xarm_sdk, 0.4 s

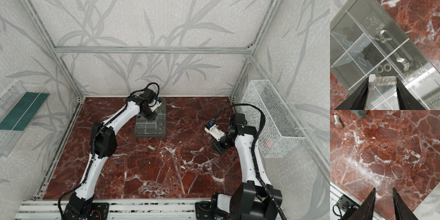R 259 -310 153, 28 24 -93, 62 -78 -1, 33. L 503 26 77, 36 -18 -92, -66 -75 -11, 50. Camera -118 -62 888, 64 0 -77, 0 -100 0
right.set_servo_cartesian([258.6, -310.5, 152.7, -179.5, -21.7, 38.4])
right.set_gripper_position(298)
left.set_servo_cartesian([502.8, 26.5, 76.6, -173.1, -22.5, -43.9])
left.set_gripper_position(458)

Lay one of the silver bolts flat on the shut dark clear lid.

right.set_servo_cartesian([258.7, -310.5, 152.7, -179.6, -21.7, 38.5])
left.set_servo_cartesian([507.2, 25.5, 80.8, -173.6, -24.0, -43.8])
left.set_gripper_position(84)
